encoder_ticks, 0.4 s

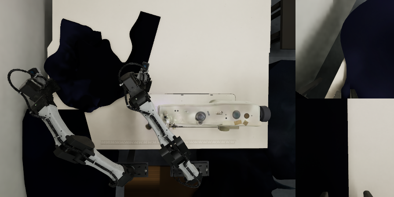R joints 34 139 112 -39 26 44, 504 84 42, 55 -16 -82, -28 -96 0, 37. L joints 43 152 129 -34 9 13, 483 579 17, 51 26 -82, 45 -89 0, 9. Camera 406 78 993, -2 -2 -100, -1 -100 2
2429,3633,3327,1603,2345,2554,37,2536,3773,3515,1666,2154,2200,9

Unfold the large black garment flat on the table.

2430,3657,3293,1661,2341,2545,36,2536,3772,3515,1665,2153,2200,0
